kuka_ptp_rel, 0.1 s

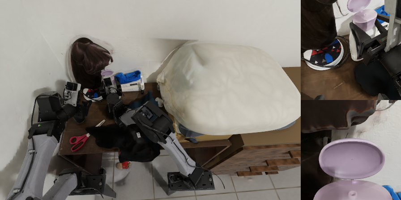R joints 48 136 82 60 33 -5, 482 144 167, 97 24 8, 24 -97 2, 61. L joints 7 55 45 -24 22 12, 318 230 226, 80 -26 -53, -30 -95 2, 56. Camera -95 -48 849, 55 -3 -83, -4 -100 1

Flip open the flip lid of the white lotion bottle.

R: PTP_REL {A1 0.06, A2 -0.13, A3 -0.07, A4 -0.19, A5 0.10, A6 0.27}
R: GRIP(20.5)
L: PTP_REL {A1 0.09, A2 0.02, A3 0.02, A4 0.07, A5 0.08, A6 -0.09}
L: GRIP(56.4)
